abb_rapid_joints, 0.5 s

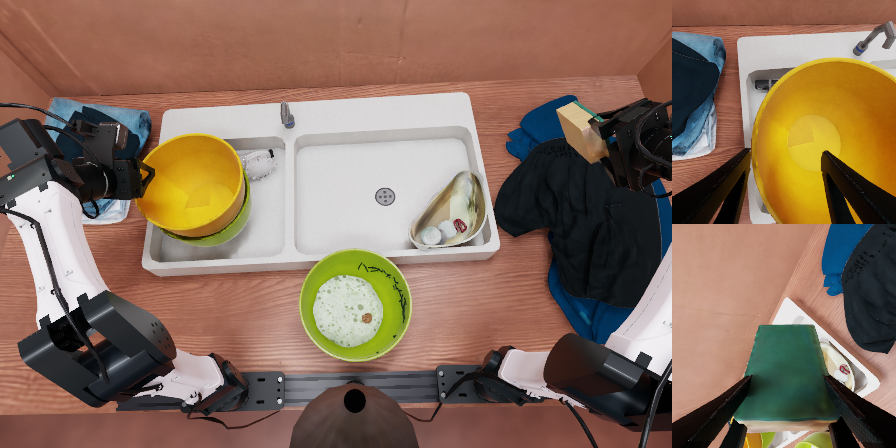R joints -32 86 104 -71 -31 35, 339 -366 369, 72 16 -68, -54 -49 -69, 55. L joints 32 96 89 -55 28 32, 383 401 250, 60 -17 -78, -15 -98 9, 51. Camera 3 19 887, 38 2 -93, -3 -100 -4
T_ROB_R: MoveAbsJ [-31.7,86.0,104.3,-70.9,-31.4,34.5], vmax, fine, tool0;
T_ROB_R: g_MoveTo 54.5;
T_ROB_L: MoveAbsJ [32.4,96.4,89.1,-54.7,27.7,32.2], vmax, fine, tool0;
T_ROB_L: g_MoveTo 50.6;

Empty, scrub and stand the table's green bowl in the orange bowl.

T_ROB_R: g_MoveTo 14.2;
T_ROB_L: MoveAbsJ [25.0,82.7,77.0,-56.4,29.5,35.7], vmax, fine, tool0;
T_ROB_L: g_MoveTo 51.2;
